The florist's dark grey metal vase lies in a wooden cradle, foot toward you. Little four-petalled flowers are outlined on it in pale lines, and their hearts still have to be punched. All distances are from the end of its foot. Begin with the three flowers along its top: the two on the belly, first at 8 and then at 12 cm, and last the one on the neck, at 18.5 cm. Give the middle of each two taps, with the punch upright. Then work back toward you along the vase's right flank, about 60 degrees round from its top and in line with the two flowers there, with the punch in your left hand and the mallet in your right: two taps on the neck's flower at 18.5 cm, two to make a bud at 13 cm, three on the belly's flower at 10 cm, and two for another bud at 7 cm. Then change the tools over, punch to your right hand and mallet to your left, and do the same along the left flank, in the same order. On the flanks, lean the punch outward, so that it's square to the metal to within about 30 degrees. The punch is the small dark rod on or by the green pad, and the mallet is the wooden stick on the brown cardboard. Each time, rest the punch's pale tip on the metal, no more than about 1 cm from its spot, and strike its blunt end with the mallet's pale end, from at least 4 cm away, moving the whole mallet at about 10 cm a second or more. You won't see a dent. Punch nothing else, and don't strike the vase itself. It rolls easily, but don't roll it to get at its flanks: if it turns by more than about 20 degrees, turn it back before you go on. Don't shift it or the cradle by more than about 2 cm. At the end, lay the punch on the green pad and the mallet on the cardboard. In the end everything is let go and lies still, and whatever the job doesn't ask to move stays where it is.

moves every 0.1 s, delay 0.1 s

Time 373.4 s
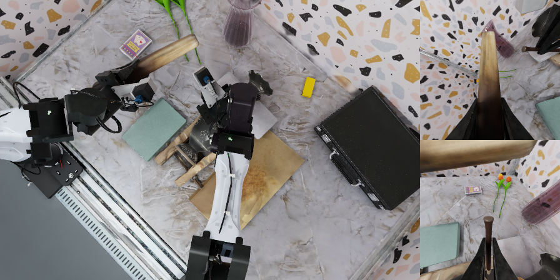C580 R494686319454551573582493557012 L457669324555536575539569438037

R492482501500503500490 L493509495493499506490
R494484501499503500490 L494508495494499505490
R492484501499503500490 L495507494495499504490
R491484501500503500490 L496505493495499503490
R491481502501503499490 L496504494495499503490
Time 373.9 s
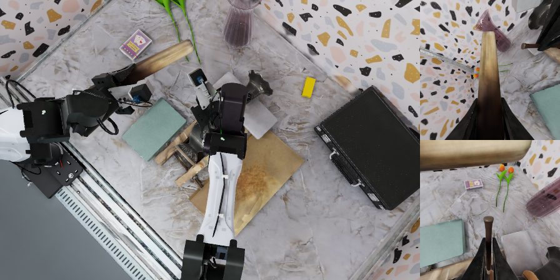C580 R492689317458558570584497554012 L455672322553543573537566435037

R492478503 L496502497496499503490
R493479504503501501490 L496500499498499502490
R494480504503500502490 L497500499
R494480505504499502490
R494480505504499503490
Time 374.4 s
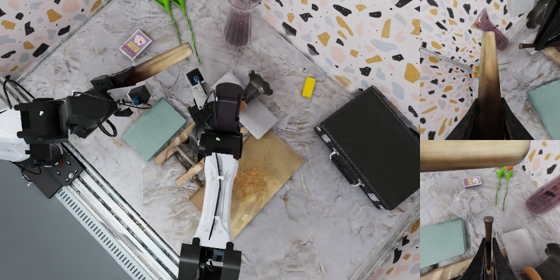C580 R491689316462561569586495551012 L454672321552545572536565433037

R494480505504499503490 L499502500499499503490
R494480505504499502490
R494482505504499502490
R495484505505498501490
R497488504504499501490 L499503501
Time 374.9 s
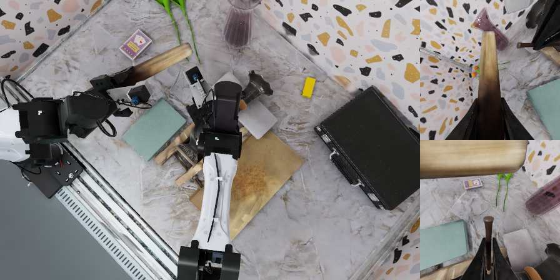C580 R490686317461560570586497551012 L454672321552546572536564433037

R499494503503499500490 L499503501
R500497503
R501498503
R501498503
R501499502
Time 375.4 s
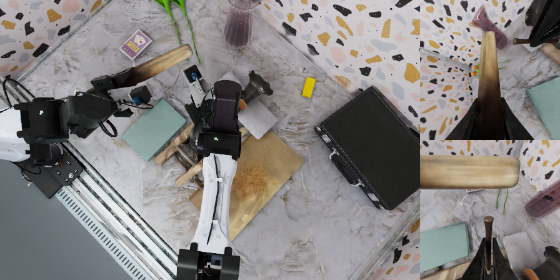C580 R490684317460558571586496552012 L454673321551547572535565432037

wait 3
R501502500
R501502500
R501502500
R501502500
R501502500
R501502500
hold
hold
R501505498498500500490
R501507496496501500490
